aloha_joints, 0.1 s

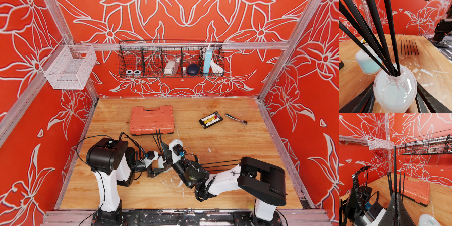R joints 68 105 41 74 30 -2, 253 96 210, 79 60 14, 61 -79 -4, 2. L joints -11 114 16 73 67 24, 249 101 42, 20 -97 -17, -98 -20 0, 67. Camera -130 69 877, 65 0 -76, 0 -100 0
[-0.195, 1.995, 0.276, 1.281, 1.161, 0.414, 0.73, 1.190, 1.836, 0.719, 1.292, 0.520, -0.038, 0.03]

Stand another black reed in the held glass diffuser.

[-0.195, 1.993, 0.275, 1.271, 1.148, 0.413, 0.64, 1.175, 1.765, 0.779, 1.121, 0.501, -0.012, 0.00]
